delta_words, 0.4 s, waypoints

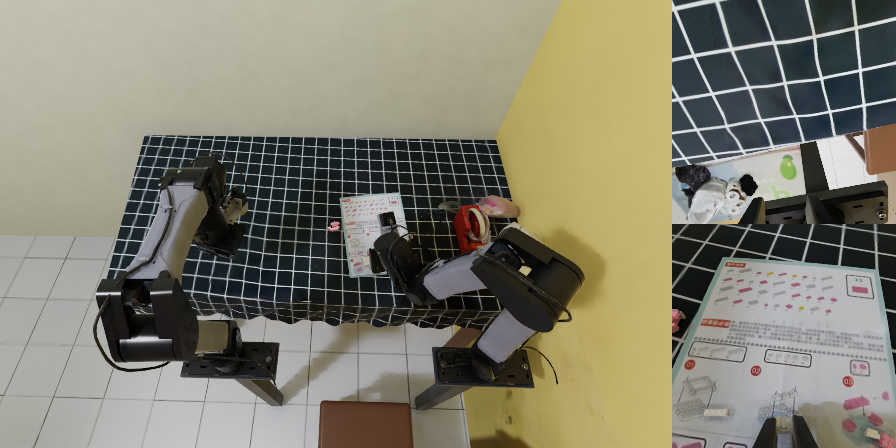R 111 847 464, -17 58 80, 97 -1 22, 10. L -250 742 382, 0 100 -1, 96 0 -28, 26. Camera 879, -1 85 52, 100 1 0

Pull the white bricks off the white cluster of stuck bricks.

R left 1 up 3 away 4 tipaway 2 cw 1 tipleft 1 L right 0 open 1
